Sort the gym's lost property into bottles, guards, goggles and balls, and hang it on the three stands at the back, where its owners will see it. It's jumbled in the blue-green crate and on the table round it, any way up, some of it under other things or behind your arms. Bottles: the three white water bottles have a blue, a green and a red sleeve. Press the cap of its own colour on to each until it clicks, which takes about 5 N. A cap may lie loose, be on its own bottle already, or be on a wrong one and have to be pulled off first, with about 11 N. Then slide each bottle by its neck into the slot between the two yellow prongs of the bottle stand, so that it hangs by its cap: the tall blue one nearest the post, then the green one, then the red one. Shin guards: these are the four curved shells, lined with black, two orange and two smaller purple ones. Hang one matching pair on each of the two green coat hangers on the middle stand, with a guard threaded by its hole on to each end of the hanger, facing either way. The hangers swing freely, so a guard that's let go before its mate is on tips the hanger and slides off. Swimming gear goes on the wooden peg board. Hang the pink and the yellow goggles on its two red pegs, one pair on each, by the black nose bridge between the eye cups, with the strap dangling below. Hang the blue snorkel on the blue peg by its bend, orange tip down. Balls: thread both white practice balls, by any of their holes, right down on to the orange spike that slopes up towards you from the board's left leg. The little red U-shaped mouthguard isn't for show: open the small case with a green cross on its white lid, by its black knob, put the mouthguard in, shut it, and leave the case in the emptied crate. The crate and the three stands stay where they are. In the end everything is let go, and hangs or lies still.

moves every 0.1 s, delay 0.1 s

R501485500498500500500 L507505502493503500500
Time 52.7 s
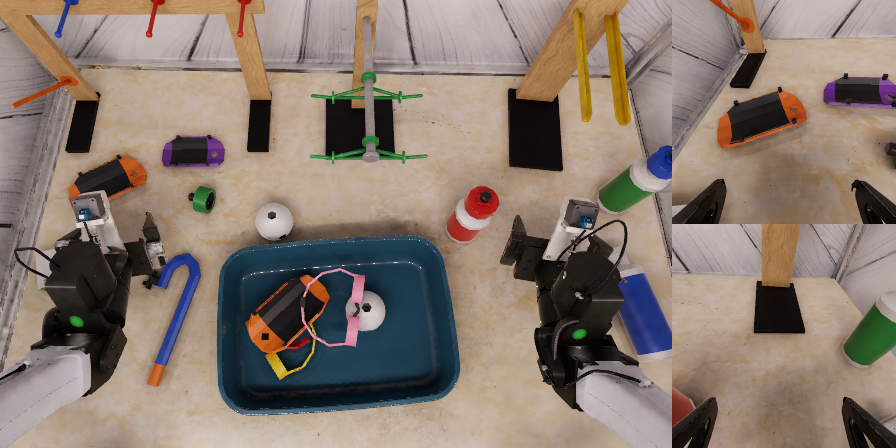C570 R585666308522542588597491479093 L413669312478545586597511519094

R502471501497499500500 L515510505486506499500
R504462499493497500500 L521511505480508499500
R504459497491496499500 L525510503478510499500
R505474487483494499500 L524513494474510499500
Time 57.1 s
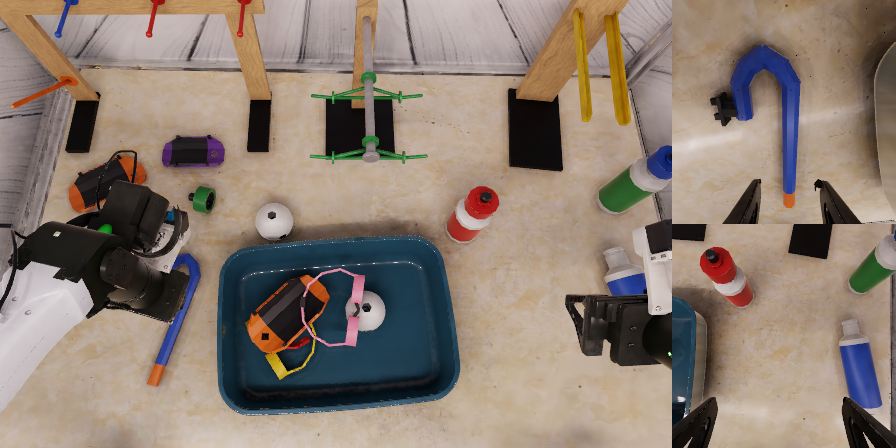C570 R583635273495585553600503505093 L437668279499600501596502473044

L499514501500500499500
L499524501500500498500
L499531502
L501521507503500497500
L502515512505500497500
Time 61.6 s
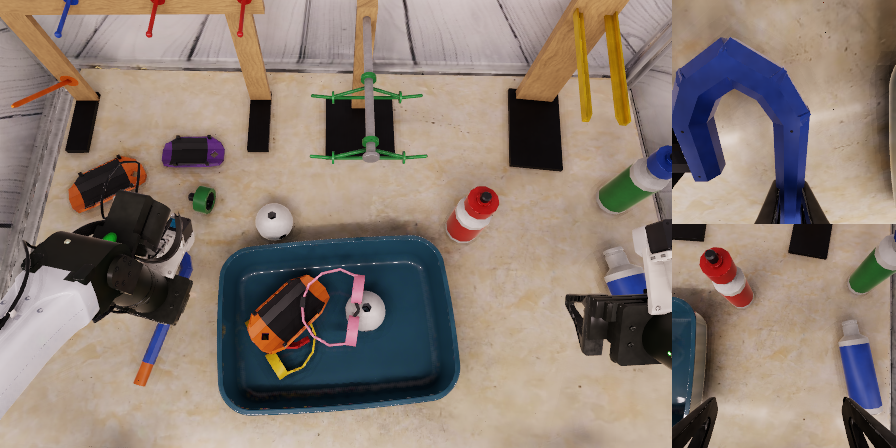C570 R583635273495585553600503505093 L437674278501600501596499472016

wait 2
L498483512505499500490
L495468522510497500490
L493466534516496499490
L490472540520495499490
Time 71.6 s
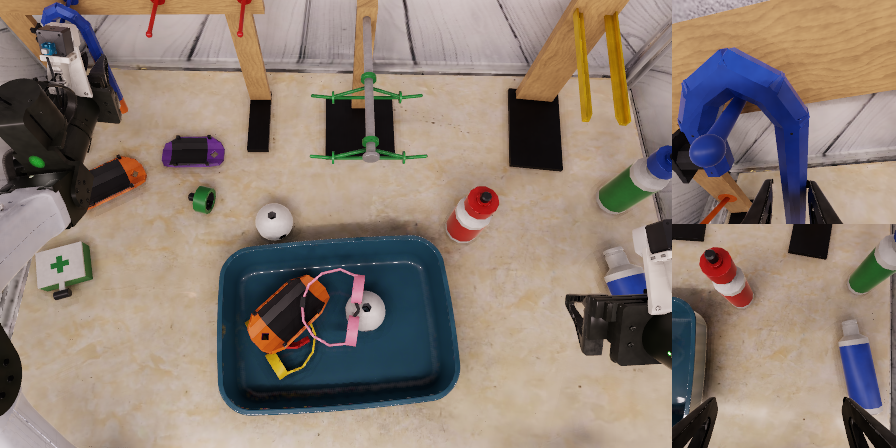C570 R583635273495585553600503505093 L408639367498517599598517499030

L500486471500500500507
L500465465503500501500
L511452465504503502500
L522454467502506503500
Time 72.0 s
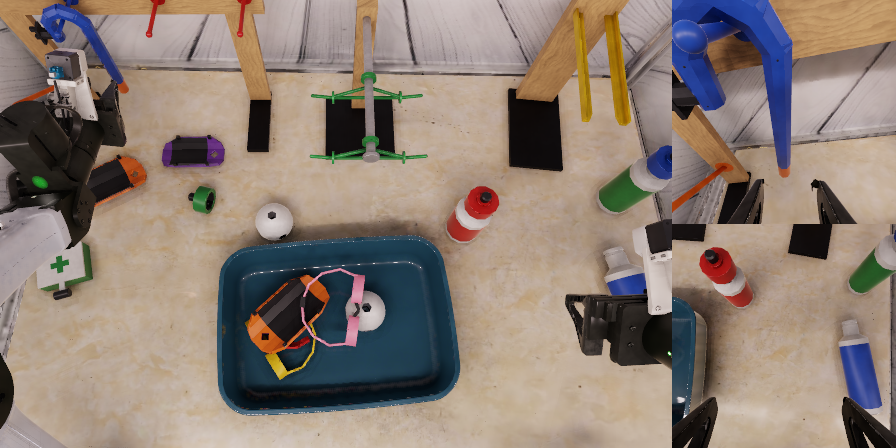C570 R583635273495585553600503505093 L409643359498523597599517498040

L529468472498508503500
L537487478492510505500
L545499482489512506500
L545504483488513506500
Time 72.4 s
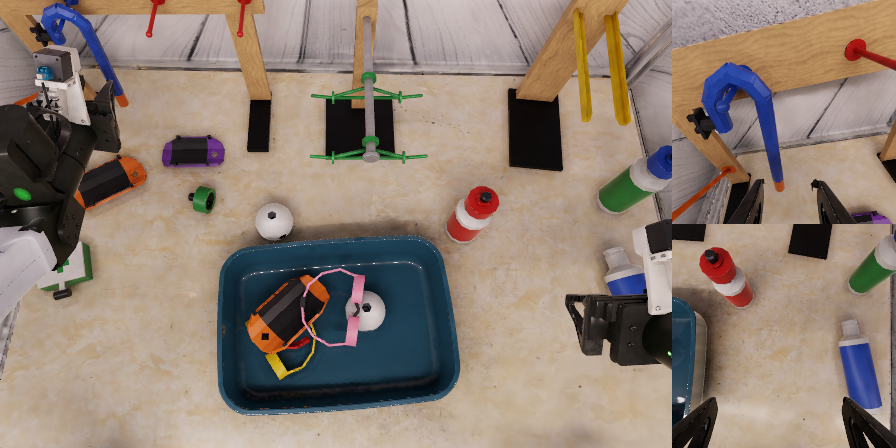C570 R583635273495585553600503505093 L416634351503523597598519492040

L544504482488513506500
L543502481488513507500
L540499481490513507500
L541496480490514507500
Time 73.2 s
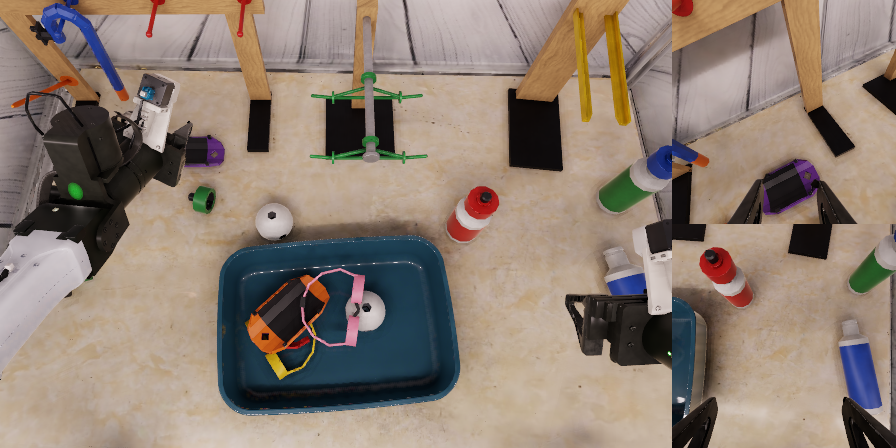C570 R583635273495585553600503505093 L443645342523549584589525462040

L535485477494514506500
L536485474493514507495
L535486471493515507495
L532485472494514506500
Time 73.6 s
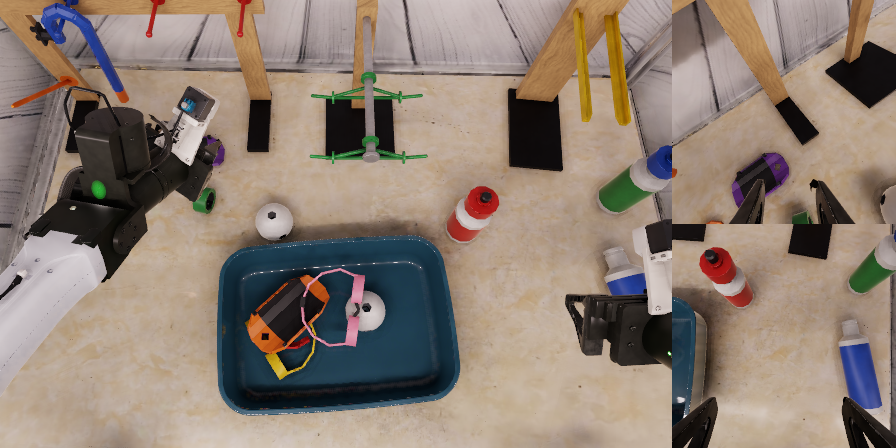C570 R583635273495585553600503505093 L454647335530558576581526448037

L532485469494515506500
L531485466493515506500
L529484467494514506500
L529484464493515506495
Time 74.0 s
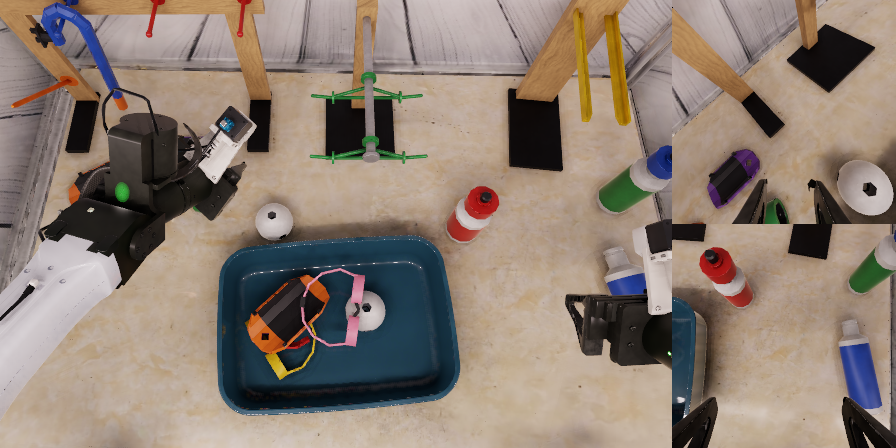C570 R583635273495585553600503505093 L464648327536567565571526435036

L528484462493516506495
L524484464494514505500
L523484461493515505500
L523484457493516506500
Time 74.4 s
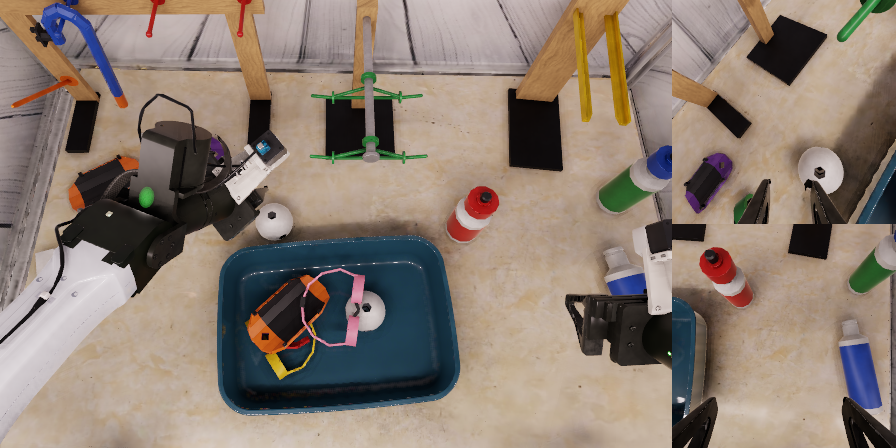C570 R583635273495585553600503505093 L473649317539574554559524423031

L520483460494515505500
L520483457493515505500
L518484455493516505500
L516484458493515505500
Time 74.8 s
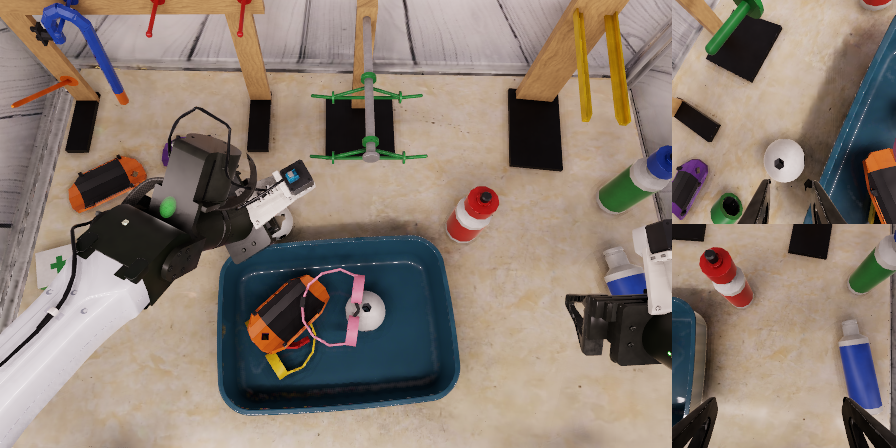C570 R583635273495585553600503505093 L480650307541581542546521414031

L516486455493516505500
L514487455493515505500
L513488456493515505500
L507486467495510503500
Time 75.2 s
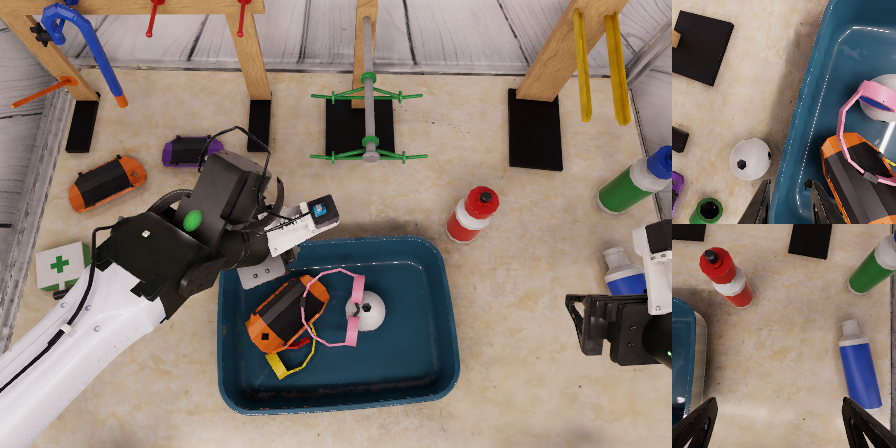C570 R583635273495585553600503505093 L485651295540587530532517407031

L506490479497507501500
L506495486499505500500
L507498488499505499500
L508502489499504499500
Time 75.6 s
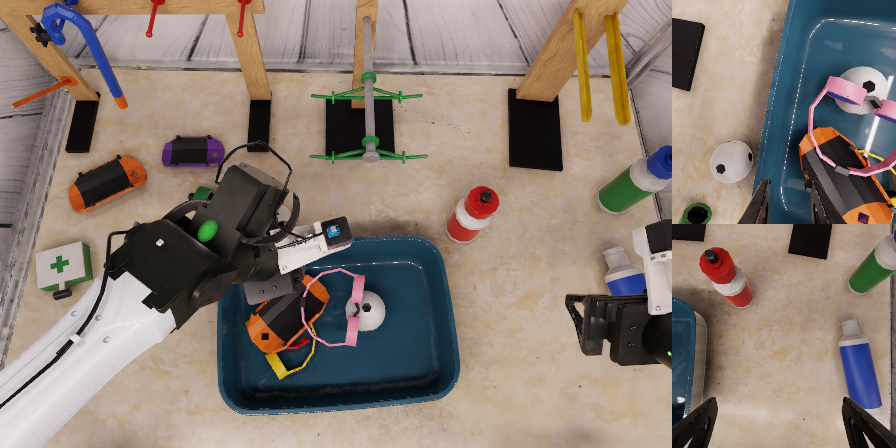C570 R583635273495585553600503505093 L488652290539589524525515404031

L506504490498504500500
L506505491498503500500
L506505492498503500500
L506507493498503500500
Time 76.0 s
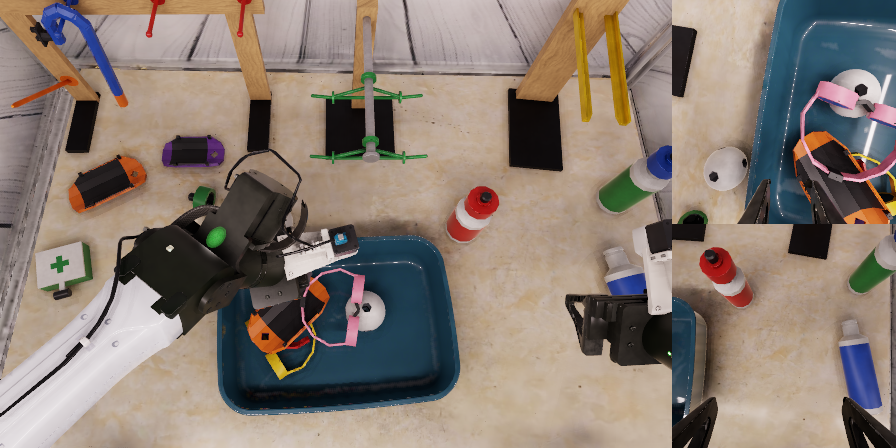C570 R583635273495585553600503505093 L490653289540589524523515404031

L505508493498503500500
L504506493498502500500
L502503493
L502501494
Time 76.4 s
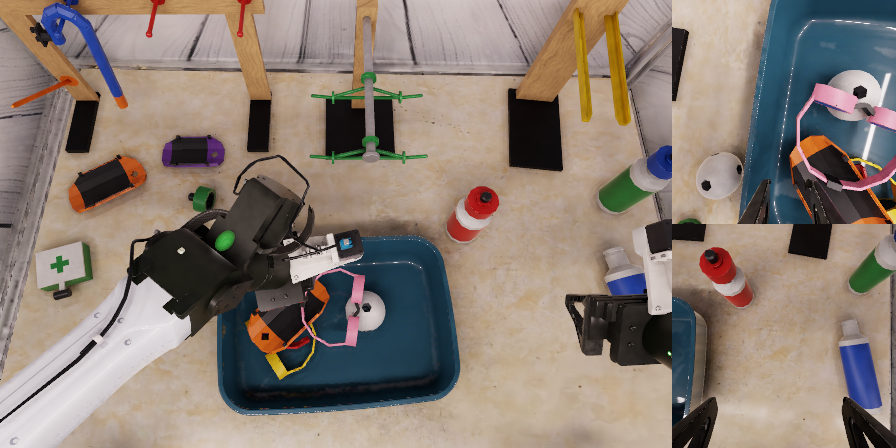C570 R583635273495585553600503505093 L491655288540589523522515404031

L501500494
L500500494
L500500494
L500500493497501501500
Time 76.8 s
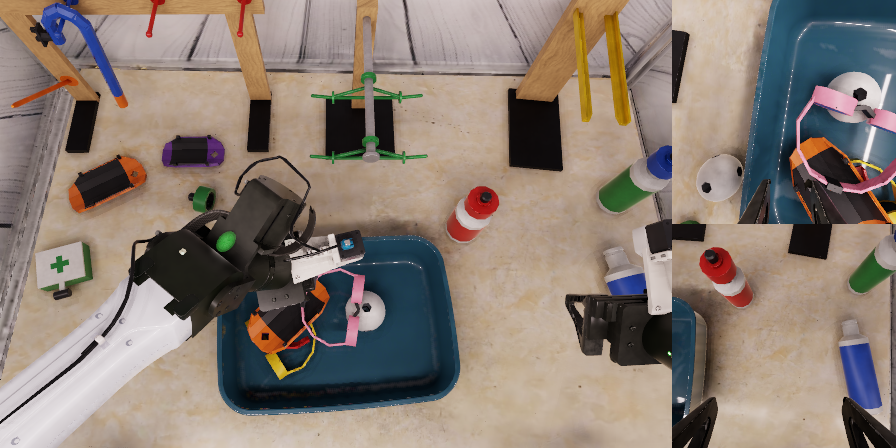C570 R583635273495585553600503505093 L491655288540589523521515404031

L500500493
L499500494
L499500496
L499499498
L500498500
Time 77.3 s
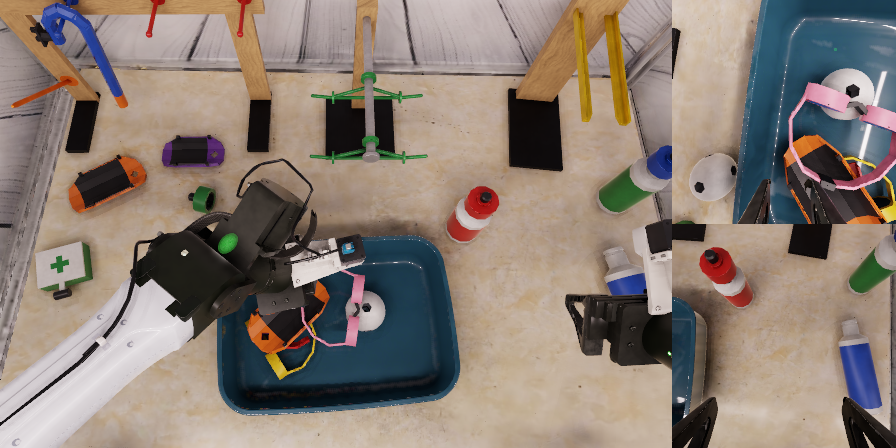C570 R583635273495585553600503505093 L491656286539590521520513403031

L500497501
L501497502
L501497503
L501497503
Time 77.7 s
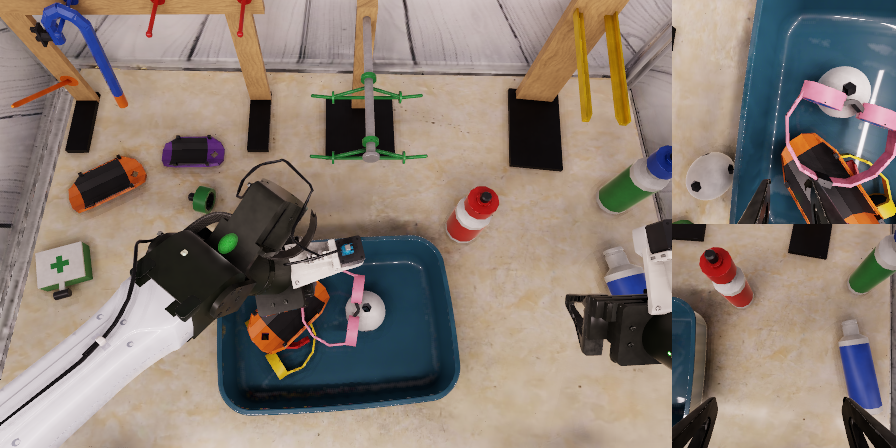C570 R583635273495585553600503505093 L491656286539590520520512403031

L501498502
hold
hold
hold
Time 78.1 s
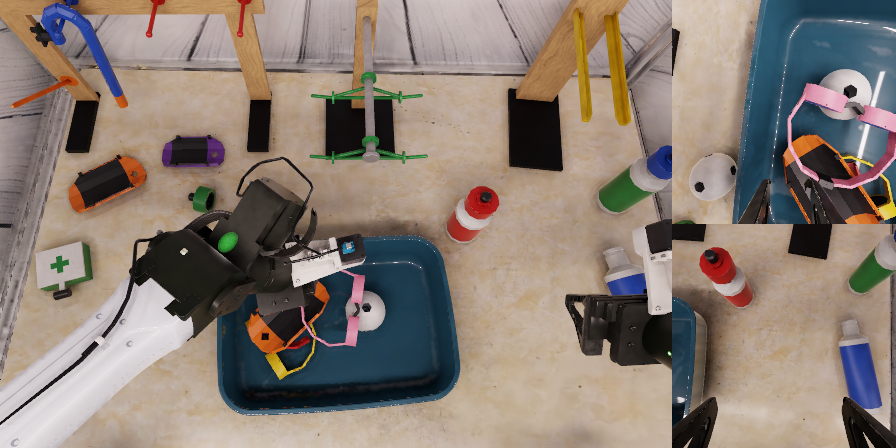C570 R583635273495585553600503505093 L491655286540590520520513403031

hold
L508510503502500499500
L514518505504500499500
L517524506504500500500
L512521504503499501500
L507519506503498500500
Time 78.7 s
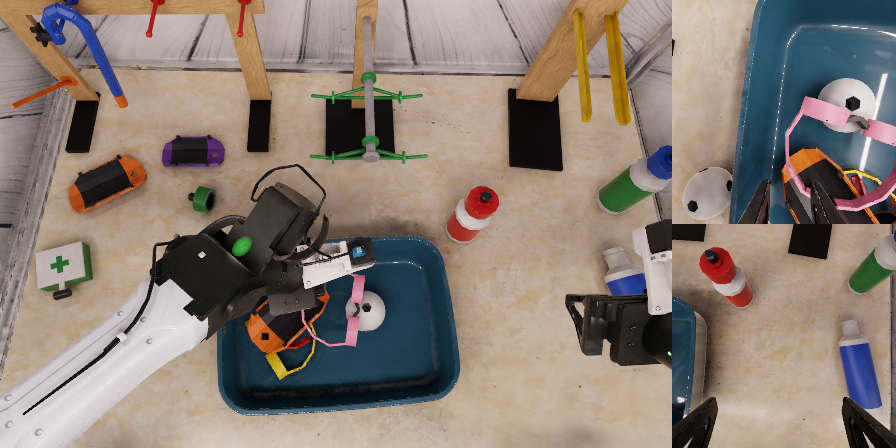C570 R583635273495585553600503505093 L495659287541589521518514403031

L505515507503498500500
L504517506502498500500
L504517505
L503516503
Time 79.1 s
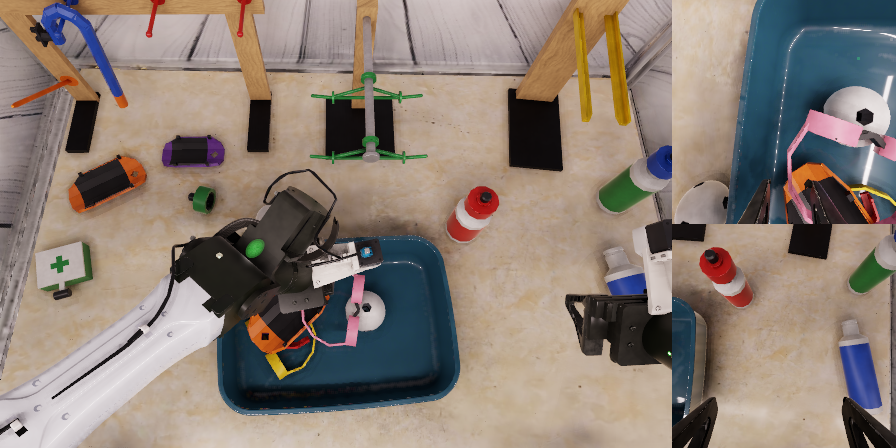C570 R583635273495585553600503505093 L498663288541588522519515403031

L502515503
L502515502
L501515502502498502500
L501514501501498502500
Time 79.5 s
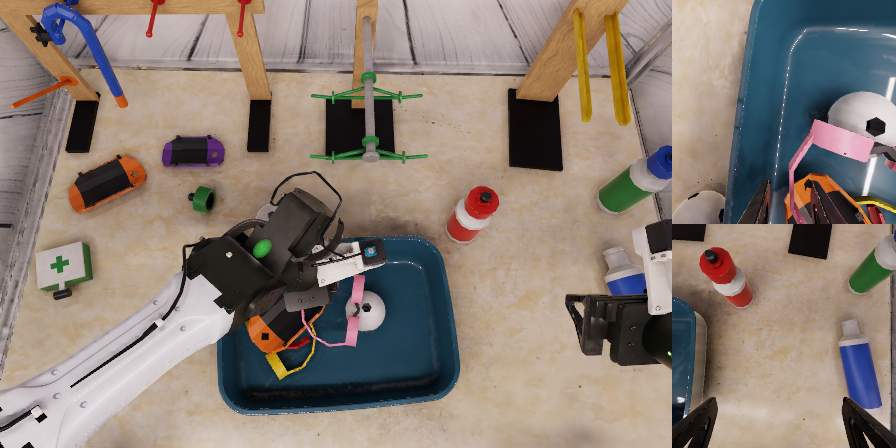C570 R583635273495585553600503505093 L499666289542588522519516403031

L499511501
L498508501
L497507500
L497506500
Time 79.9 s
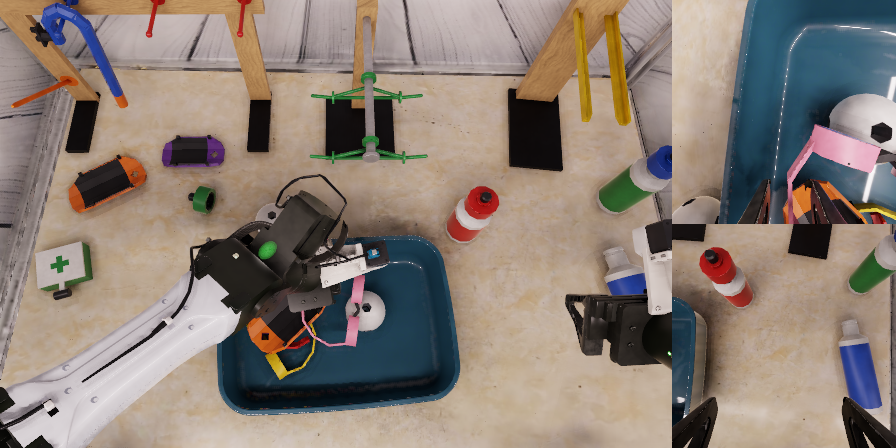C570 R583635273495585553600503505093 L500667290541588523519516403031

L497506500
L497505500
L498503500
L500502500
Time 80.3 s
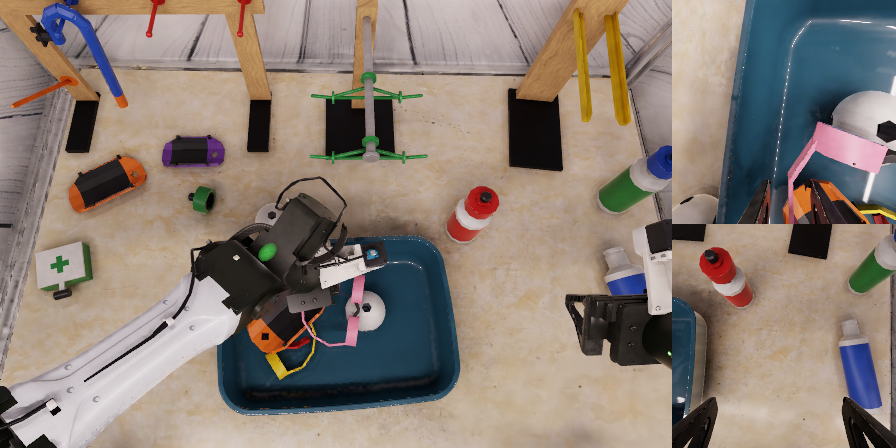C570 R583635273495585553600503505093 L499668290540589524520517403031

hold
hold
hold
hold
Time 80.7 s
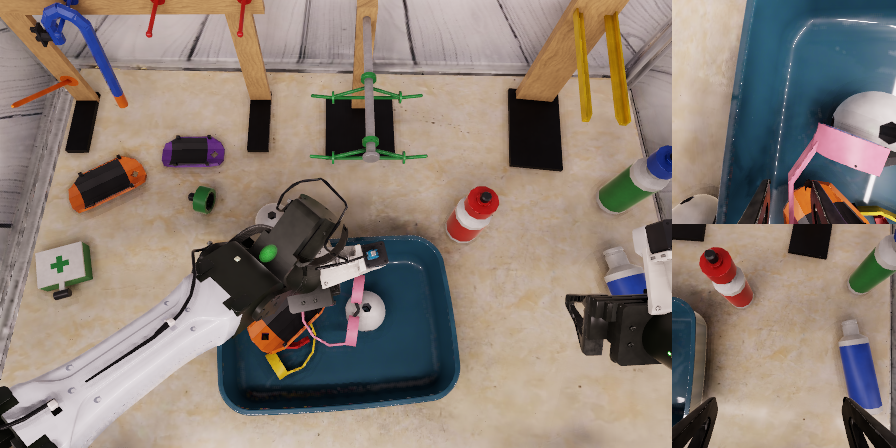C570 R583635273495585553600503505093 L499668290540588524520517404031

hold
L499501499500500500469
L499501499500500500469
L499500500500500500488
hold
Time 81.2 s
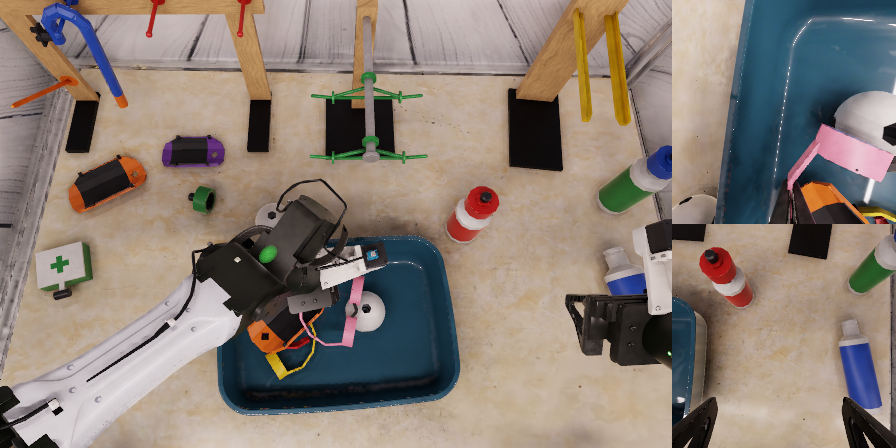C570 R583635273495585553600503505093 L499669290540588524520517404004

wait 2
L499490500
L498480500
L499467500
L500455501
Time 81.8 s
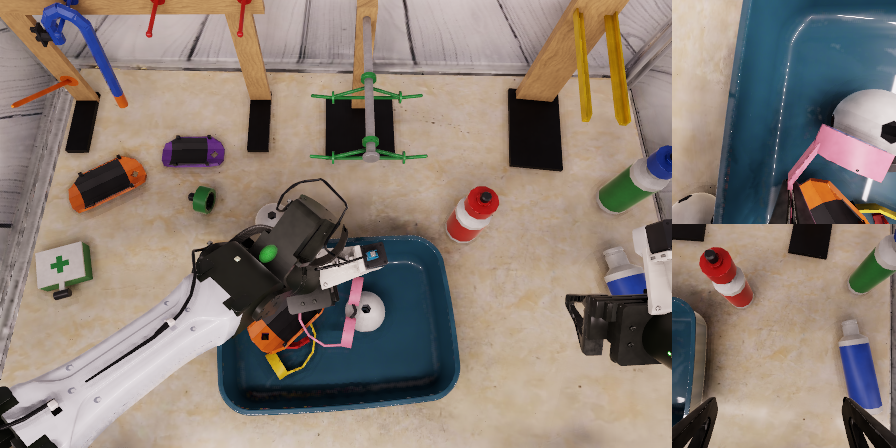C570 R583635273495585553600503505093 L499668289539589523520516403004

L501459502
L500470500
L498480498
L499483499
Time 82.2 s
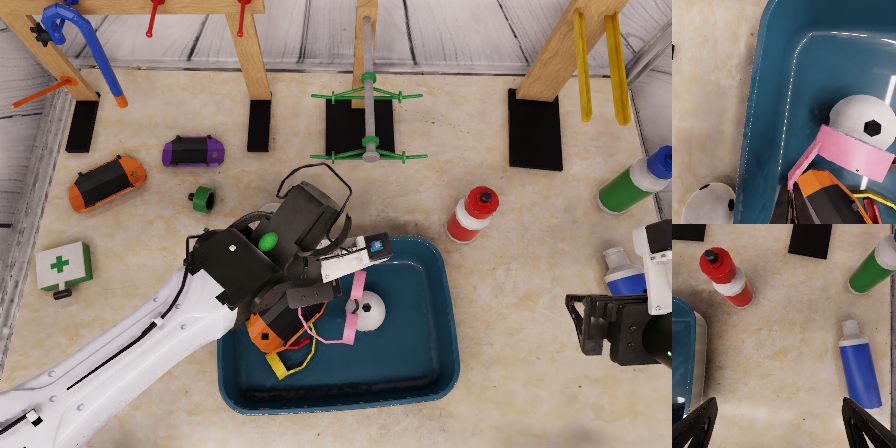C570 R583635273495585553600503505093 L499662290538590522520516403004

L500482501503500497497
L502481502503500497497
L502482503503500497497
L502486502503500497497
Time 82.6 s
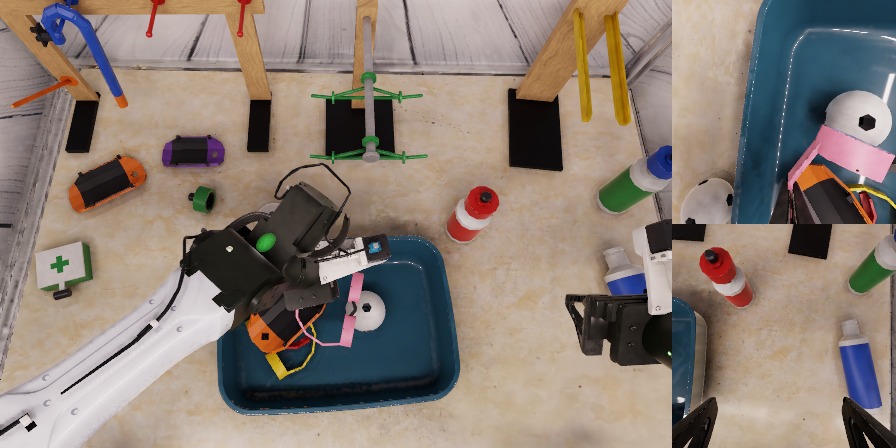C570 R583635273495585553600503505093 L499660289538590523520516403004

L501493501
hold
L501503500
L501504500
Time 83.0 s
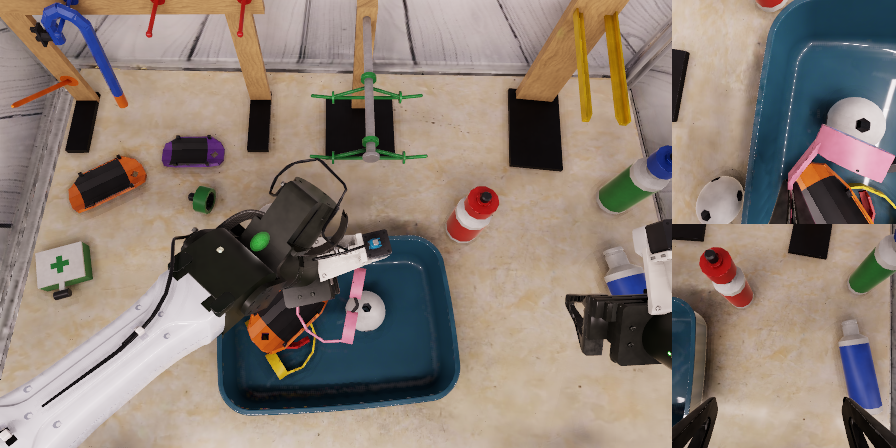C570 R583635273495585553600503505093 L499657290540588525520518404004

L501504500
L501504500
L501504500
L501504500
L500504500
L500504499
L500504499
